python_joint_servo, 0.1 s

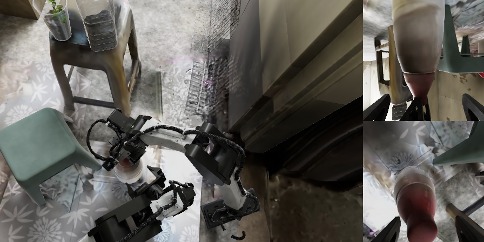R joints 42 123 81 -37 -11 -81, 301 14 315, 2 28 -96, 83 54 17, 70. L joints -79 142 85 -54 -57 66, 205 -17 279, 78 36 -51, -40 91 2, 94. Camera 44 26 1244, 32 -25 -91, -30 -94 16
right.servo_j([0.726, 2.140, 1.421, -0.650, -0.200, -1.420])
right.gripper.move(0.070)
left.servo_j([-1.380, 2.476, 1.477, -0.942, -0.989, 1.159])
left.gripper.move(0.094)

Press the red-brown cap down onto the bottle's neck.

right.servo_j([0.774, 2.222, 1.579, -0.883, -0.054, -1.557])
right.gripper.move(0.064)
left.servo_j([-1.318, 2.581, 1.509, -0.856, -1.147, 1.195])
